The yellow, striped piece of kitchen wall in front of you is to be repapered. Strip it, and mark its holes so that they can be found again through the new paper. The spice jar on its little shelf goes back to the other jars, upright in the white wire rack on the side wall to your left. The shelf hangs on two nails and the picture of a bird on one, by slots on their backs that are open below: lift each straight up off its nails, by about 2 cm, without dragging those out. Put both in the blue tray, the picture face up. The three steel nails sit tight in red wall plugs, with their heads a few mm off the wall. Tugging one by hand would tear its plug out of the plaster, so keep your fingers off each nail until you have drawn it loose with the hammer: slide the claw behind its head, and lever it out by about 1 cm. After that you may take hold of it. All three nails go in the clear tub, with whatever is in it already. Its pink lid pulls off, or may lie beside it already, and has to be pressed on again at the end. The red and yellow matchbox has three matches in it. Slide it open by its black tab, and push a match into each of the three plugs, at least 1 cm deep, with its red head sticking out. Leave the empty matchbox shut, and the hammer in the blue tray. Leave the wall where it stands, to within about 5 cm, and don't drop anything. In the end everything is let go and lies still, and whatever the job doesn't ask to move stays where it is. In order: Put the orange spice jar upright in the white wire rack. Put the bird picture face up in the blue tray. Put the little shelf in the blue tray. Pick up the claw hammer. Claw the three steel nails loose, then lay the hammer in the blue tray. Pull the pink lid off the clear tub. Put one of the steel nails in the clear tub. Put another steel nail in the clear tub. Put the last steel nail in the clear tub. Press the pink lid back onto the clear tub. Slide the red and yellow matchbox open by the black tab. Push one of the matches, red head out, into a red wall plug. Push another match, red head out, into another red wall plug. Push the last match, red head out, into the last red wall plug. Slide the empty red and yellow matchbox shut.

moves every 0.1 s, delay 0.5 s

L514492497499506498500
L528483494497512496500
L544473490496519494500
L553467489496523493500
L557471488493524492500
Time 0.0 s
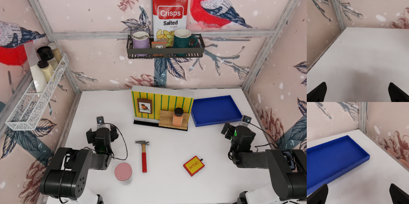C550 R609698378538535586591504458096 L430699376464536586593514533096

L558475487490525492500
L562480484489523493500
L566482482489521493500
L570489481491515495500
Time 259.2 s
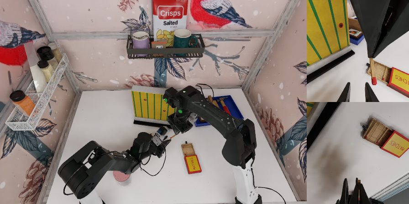C550 R527688359493599492558497419003 L518696358573535559563499422024

R497505507 L505500493499504499500
R497506507 L505500493499504499500
R498506506 L504500493500504499500
R498506506 L504500493500504499500
R498506506 L504500493500504499500
R498506506 L505500493499504499500
R498506506 L505500493499504499500
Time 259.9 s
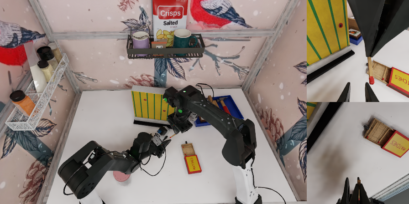C550 R527688360493599493558498419003 L518696358573535558563499422024

R498506506 L504500494499503499500
R498506506 L503500495500503500500
R498506504 L503500495
R498505503 L503500495
R499504502 L503500495
R499504501 L503500495
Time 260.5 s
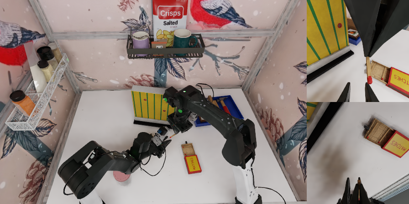C550 R527688360493600493558499419003 L519696357574534558562499421024

R499505501 L503500495
R499504501 L502500496
R499505501 L501500497
R499504500
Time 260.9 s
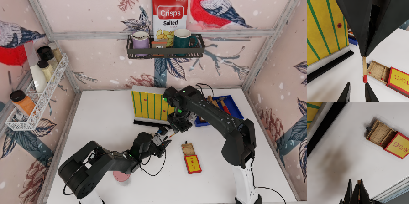C550 R527688361493600495558500419003 L519696357574534558562498421024

R499505501
R499505500 L501494499502501498500
R499505500 L503488501504501496500
R499505500 L504482502506501494500
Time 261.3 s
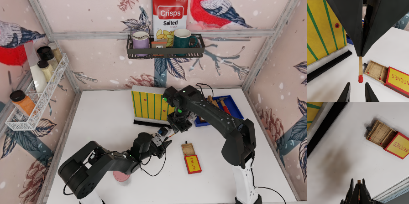C550 R527688361493600495558500419003 L519696357575534556560498420024

R500505500 L505477503508501493500
R500505500 L505479502508501493500
R500504500 L504481502507501494500
R500504500 L503486501505501496500
R500504500 L502491500503501497500
R500504500 L501494500
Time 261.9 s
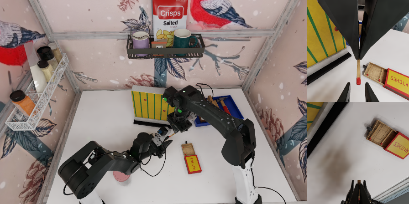C550 R526688361493600495558500419003 L520694357577531556560498420024

R500503500 L501495500
R500503500 L500497500
R500503500 L500497501
R500503500 L500498501
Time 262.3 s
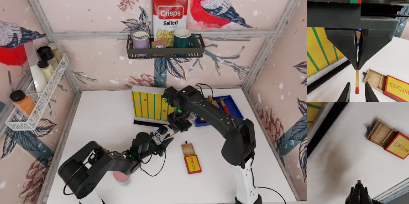C550 R526688361493600495558500419003 L521690357578524557559500419024

R500503500 L500498501
R500503500
hold
hold
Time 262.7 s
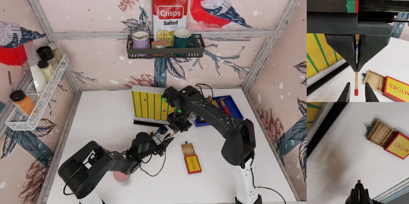C550 R526688361493600495558500419003 L521689357579523557558500419024

hold
hold
hold
hold
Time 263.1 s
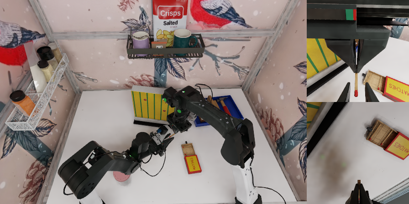C550 R526689361493600494558499419003 L521689357579523557558500419024

hold
hold
hold
L499503500499499501500
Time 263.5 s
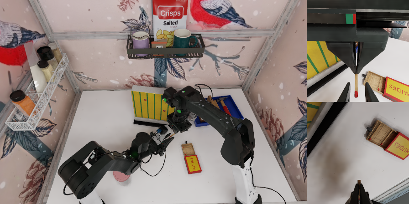C550 R526689361493600494558499419003 L521688357579522557558500419024

L498504501499498502500
L498504501
L497504502
L498504501
L498504501
L498504501499498502476
L498504501499499502476
L498504501499499502492
L498504500
L499504500
L499504500
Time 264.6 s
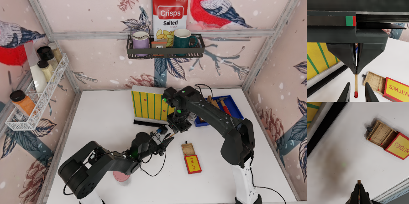C550 R526689361493600494558499419003 L521688357579522557558500419016

L498504500
L498504500
L498504500
L499504500
L499504500
L499504500
L499504500
L499504500
L499504500
L499504500
L499504500
L499504500
L499504500
L499503500
L499503500
L499503500
L499503500
L499503499
L500503499
L500503499
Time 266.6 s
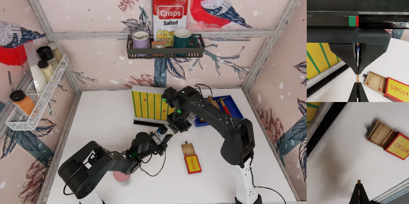C550 R526689361493600494558499419003 L521689358578522558559501420003

L499503499
L499503500
L499503499
L500503499
L500503499
R500499499500501500522 L500502499
R500499499500501500522 L500503499
R501499499500500500516
R501499498 L501493501501500497498
R501499498 L502490502502500496498
R501499498 L502488502503500495498
R508487501501499498500 L503487502503500495498
R515475503503499496500 L503486502504500495498
